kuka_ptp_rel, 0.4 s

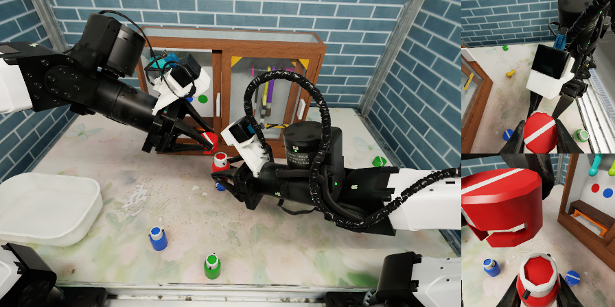R joints 54 64 26 18 -5 -2, 198 -4 184, 48 81 -33, 86 -51 1, 34. L joints -33 71 60 -33 48 37, 195 25 267, -1 -89 -46, -100 3 -4, 33. Camera -118 -12 522, 74 -2 -68, 1 -100 3

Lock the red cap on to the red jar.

R: PTP_REL {A1 0.06, A2 -0.05, A3 -0.01, A4 -0.04, A5 0.04, A6 0.02}
R: GRIP(0.0)
L: PTP_REL {A1 -2.19, A2 1.40, A3 0.03, A4 2.06, A5 -1.76, A6 -1.70}
L: GRIP(0.0)
